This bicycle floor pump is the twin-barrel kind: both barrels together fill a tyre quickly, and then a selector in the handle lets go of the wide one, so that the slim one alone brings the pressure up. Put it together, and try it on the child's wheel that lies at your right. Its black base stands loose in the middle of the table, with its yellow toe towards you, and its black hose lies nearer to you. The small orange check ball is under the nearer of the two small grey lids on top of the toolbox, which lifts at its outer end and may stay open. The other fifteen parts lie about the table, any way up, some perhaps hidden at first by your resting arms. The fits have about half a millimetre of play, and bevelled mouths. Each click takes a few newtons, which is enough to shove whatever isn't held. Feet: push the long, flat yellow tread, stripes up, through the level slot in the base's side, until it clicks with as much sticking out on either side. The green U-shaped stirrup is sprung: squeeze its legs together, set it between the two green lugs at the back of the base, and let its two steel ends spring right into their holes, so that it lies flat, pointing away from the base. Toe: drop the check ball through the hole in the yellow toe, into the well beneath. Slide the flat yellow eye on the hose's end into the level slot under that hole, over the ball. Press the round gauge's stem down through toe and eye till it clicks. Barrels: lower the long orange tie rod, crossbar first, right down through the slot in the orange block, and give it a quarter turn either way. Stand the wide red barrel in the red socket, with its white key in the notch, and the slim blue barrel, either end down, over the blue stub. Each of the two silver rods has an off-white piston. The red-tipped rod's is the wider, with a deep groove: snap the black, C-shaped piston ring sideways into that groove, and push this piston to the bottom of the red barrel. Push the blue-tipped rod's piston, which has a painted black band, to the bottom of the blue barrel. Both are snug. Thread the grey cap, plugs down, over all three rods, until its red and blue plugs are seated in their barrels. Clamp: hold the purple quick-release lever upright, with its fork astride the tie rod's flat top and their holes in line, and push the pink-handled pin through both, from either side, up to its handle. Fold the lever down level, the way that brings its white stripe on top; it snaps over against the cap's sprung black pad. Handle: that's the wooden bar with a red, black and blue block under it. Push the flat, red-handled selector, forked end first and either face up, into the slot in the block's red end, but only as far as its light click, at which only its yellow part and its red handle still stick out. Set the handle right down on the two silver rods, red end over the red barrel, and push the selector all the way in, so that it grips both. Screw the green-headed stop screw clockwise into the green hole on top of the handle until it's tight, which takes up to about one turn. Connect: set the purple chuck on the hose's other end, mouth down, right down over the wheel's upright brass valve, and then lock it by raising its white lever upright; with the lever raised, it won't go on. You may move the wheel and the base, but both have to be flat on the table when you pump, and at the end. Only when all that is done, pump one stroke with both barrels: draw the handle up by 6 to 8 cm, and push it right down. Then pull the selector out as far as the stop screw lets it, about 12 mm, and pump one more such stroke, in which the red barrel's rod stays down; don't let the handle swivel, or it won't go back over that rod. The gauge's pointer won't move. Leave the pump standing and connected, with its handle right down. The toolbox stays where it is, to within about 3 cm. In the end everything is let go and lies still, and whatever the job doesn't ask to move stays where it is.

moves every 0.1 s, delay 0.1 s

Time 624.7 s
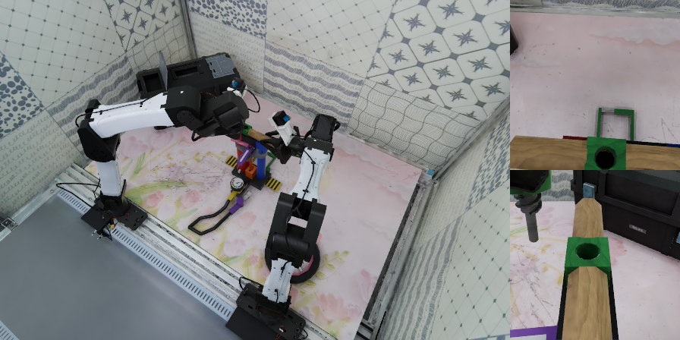C557 R507680398421532552555500583024 L490665404537564567587502451025

L511481515506498493490
L511481515506498493490
L511481514505498493490
L511481514505498493490
L508481512505498494490
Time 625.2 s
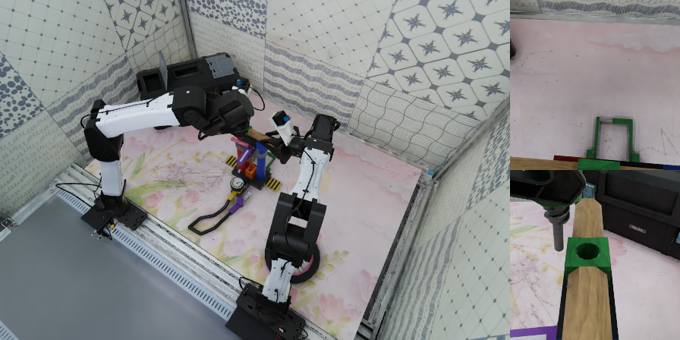C557 R507680398421532552555500583024 L493665406537563568587502451026

L506481510504498494490
L505481509504499494490
L503481509504499494490
L503482509504499494490
L503482508504498494490
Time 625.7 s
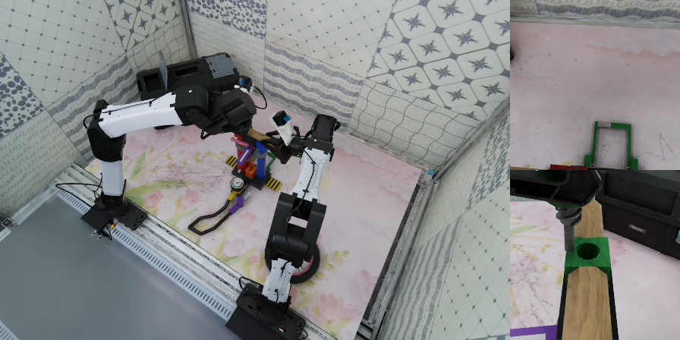C557 R508680398421532552555500583024 L494665407537563568587502451026

L502482507504498494490
L502482507504498494490
L502482507504498494490
L502482507504498494490
L502482507504498494490
L502482507504498494490
L502483507504499495490
L501486506503499496490
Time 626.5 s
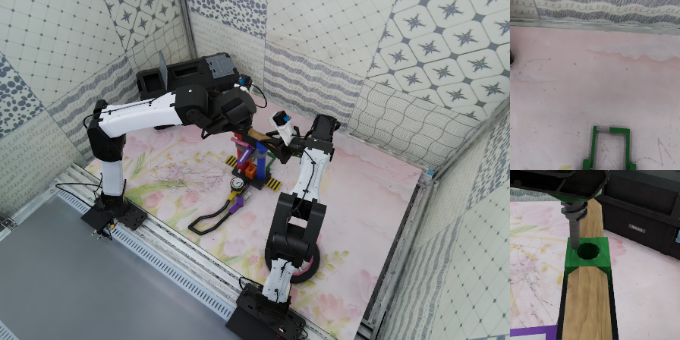C557 R508680398421532552555500583024 L494663408538561570588500452026

L500490504502499497490
L499492502
L499493502
L499493501
L499494501
L499494501
L499494501
L499494501
L499494501
L499494501
L499495501
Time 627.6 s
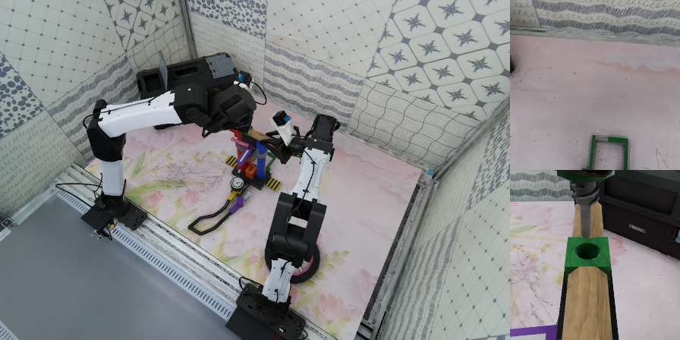C557 R508680398421532552555500583024 L495662409538559571588500453026

L499495501
L499496501
L499496501
L498497501
L498497501
L499500501
L499505501499500500490
L498509501
L498513500
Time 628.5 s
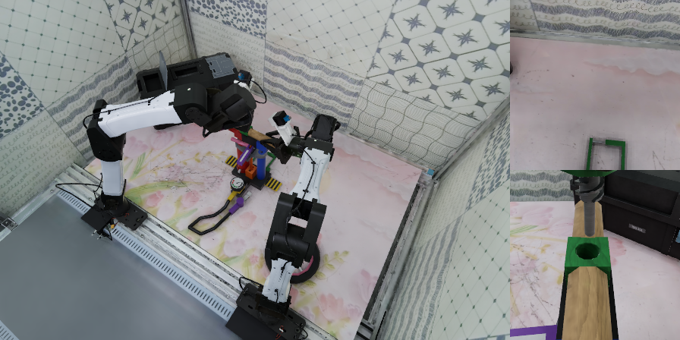C557 R508680398421532552555500583024 L495662409539559571588499453026

L497513499
L497508499499501500490
L497504499
L496502499
L495503499
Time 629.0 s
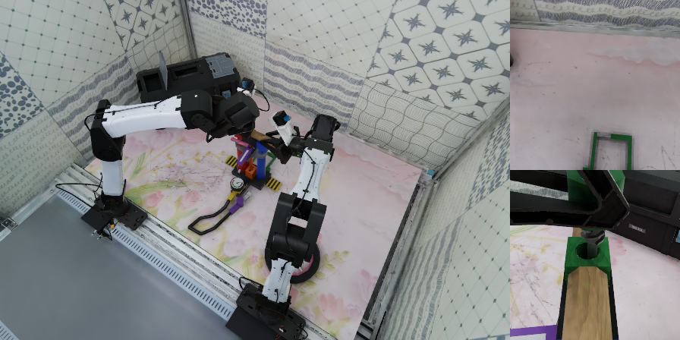C557 R508680398421532552555500583024 L496668409537560571588501453026

L496506499
L497506499
L498507499
L498505499
L497503499
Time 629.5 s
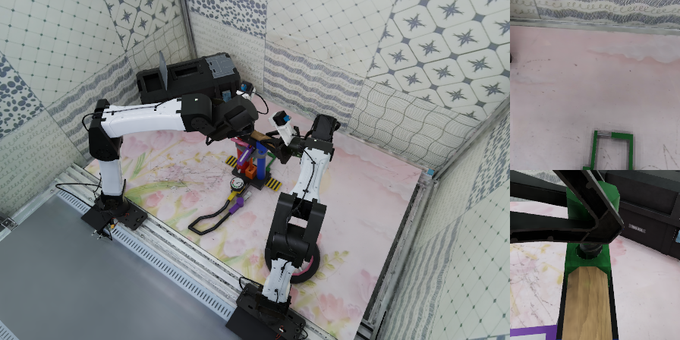C557 R508680398421532552555500583024 L495671409537560571588502453026

L497500499499501497490
L498500499
L498500499
L498500499
L498500499
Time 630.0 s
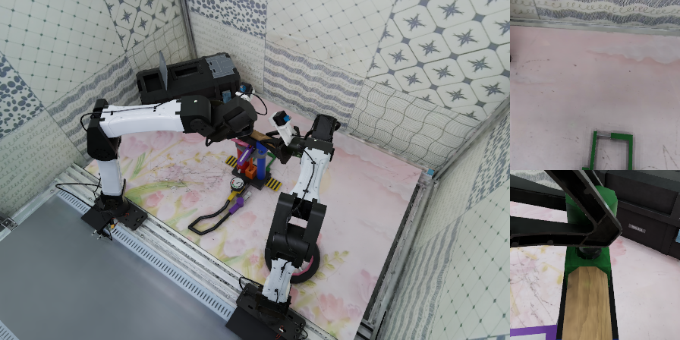C557 R508680398421532552555501583024 L495671409538559571588501453026

L498500499
L498500499
L498500499
hold
hold
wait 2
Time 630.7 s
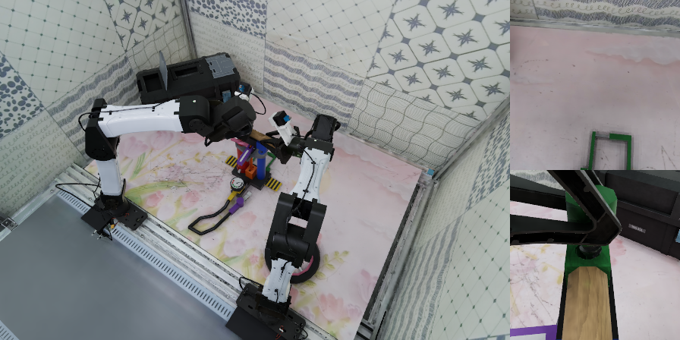C557 R508680398421532552555501583024 L495671410538559571588499453026

hold
hold
hold
L499502499
L498503498
L499505498
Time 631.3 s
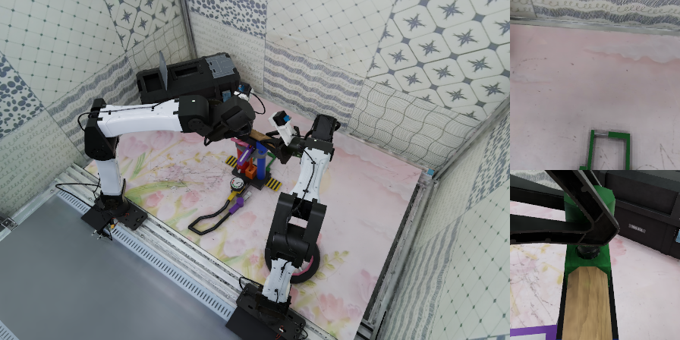C557 R508680398421532552555501583024 L494672409539560570588499452026

L500506499
L499507499
L500508499
L500507499
L500508500
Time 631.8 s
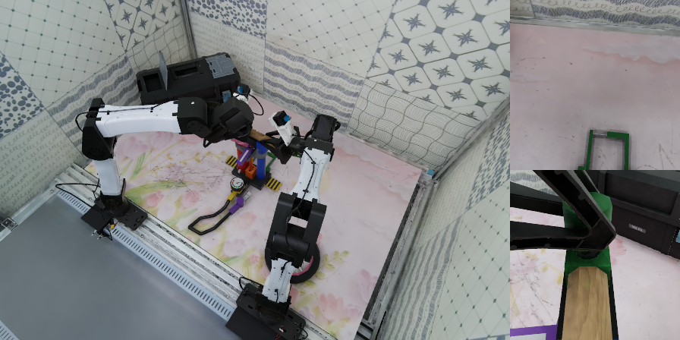C557 R508680398421532552555501583024 L494672409540559570588497452026

L500507500
L500507499
L500507499
L500507499
L500507499
L500507499
L500507499
L500507500
L500507500
L500507500
L500507499
L500507499
L500507500
L499507501
L499507501
L500507500
L500507500
L500506500
L499506500
L500506500
L500506500
L499506500
L499506500
L500507500501507503490
L500507499502514504490
L501506497501522503490
L502503497500526503490
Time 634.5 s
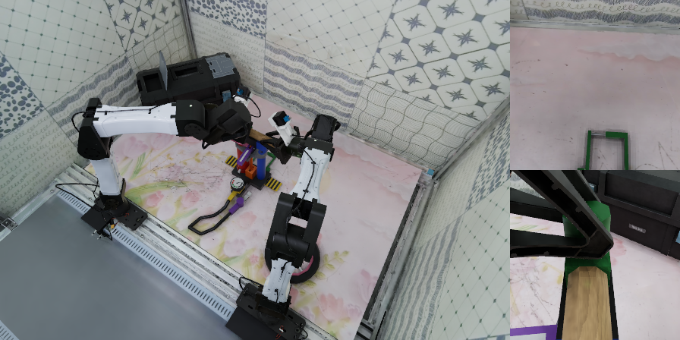C557 R507680398421532552555500583024 L494674409546558567583498444026

L502503497500528504490
L502504496501529504490
L502504496501529504490
L502504496501529504490
L502504496501529504490
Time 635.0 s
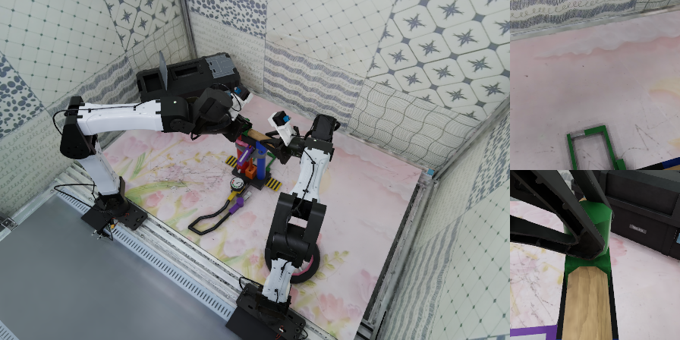C557 R507680398421532552555500583024 L495674409566558548561497420026

L502504496501529503490
L501505495501529502490
L501504495502529502490
L501504495502529501490
L501504495501529501490
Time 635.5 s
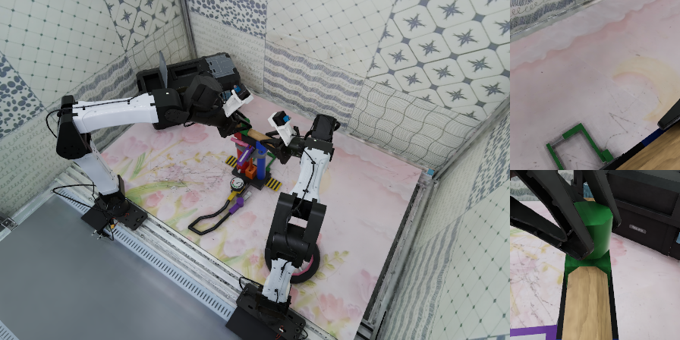C557 R507680398421532552555500583024 L495674408577559523531497405026

L500504495501529501490
L501504495501529501490
L501504495501529502490
L501504495501529502490
L501503496501530501490
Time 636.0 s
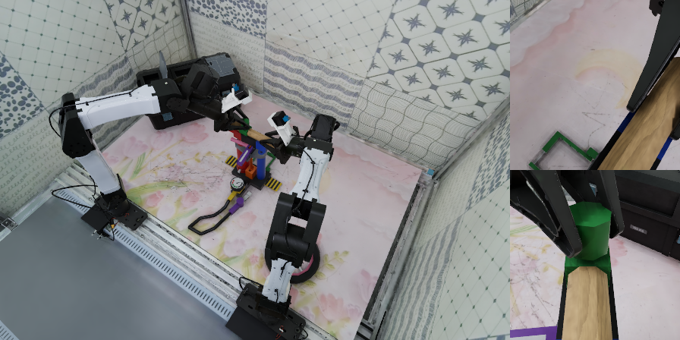C557 R507680398421532552555500584024 L495674407581558497498497400026

L501503496501530501490
L501502496500529500490
L500502496500529500490
L499502496501529499490
L498502496501529499490
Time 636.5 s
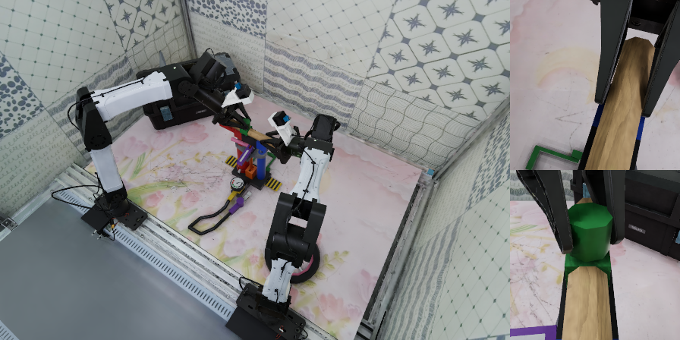C557 R508680398421532552555500583024 L496674407575559470465497406026

L498502497501529499490
L497502497500529498490
L497502498500521498490
L496502498500513497490
L497501498500507497490
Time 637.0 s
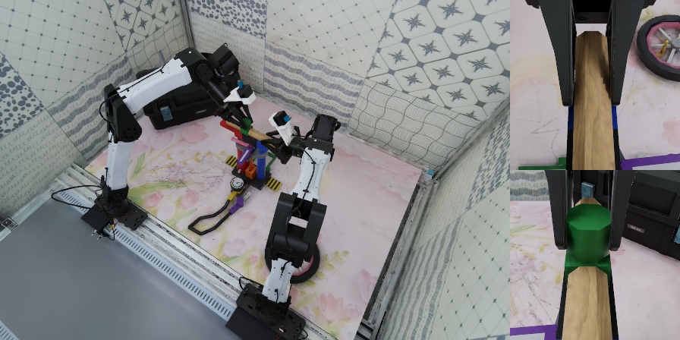C557 R508680398421532553555500583024 L496674406564559451440498420026

L498501500498504498490
L499501500497502499490
L499501500497502500490
L500501500496501500490
L500501500496501500515
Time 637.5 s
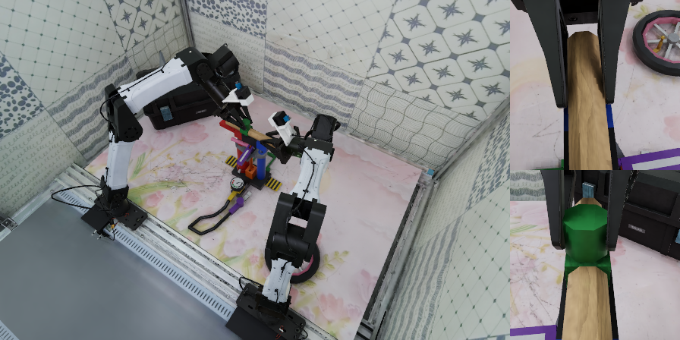C557 R508680398421532552555500583024 L496674406563559450438501422026

L500501500496501500515
L500500501496500499514
L501500500496500498500
L502500498496492498500
L503497497496485497500
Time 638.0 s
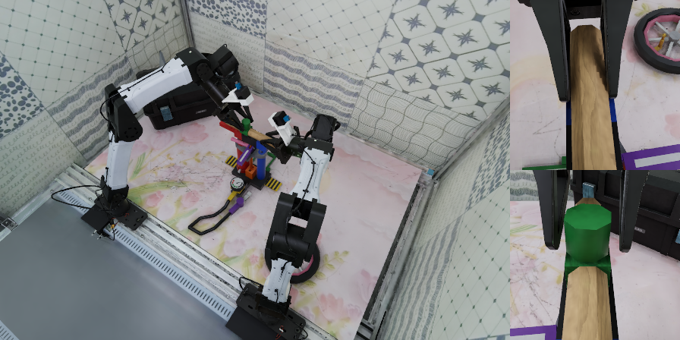C557 R508680398421532552555500583024 L496677407563560451439499421039

L503489498498478496500
L508477503501474493500
L511476504501472493500
L512480504500472493500
L511482504499471494500
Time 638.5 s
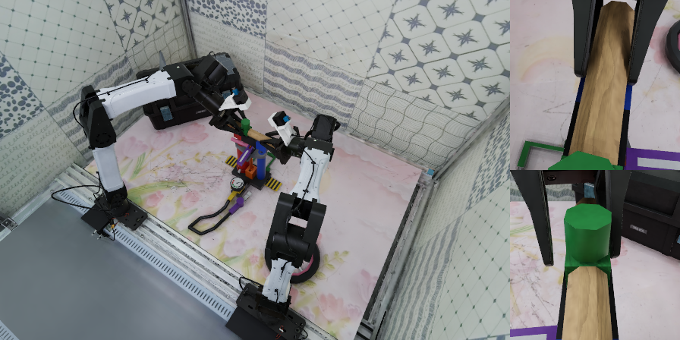C557 R507680397421532552555500584024 L494679406575561472466499406040

L510482504498471494500
L509483505498470494500
L508485505498470495500
L506486505498470495500
L505487505497470495500
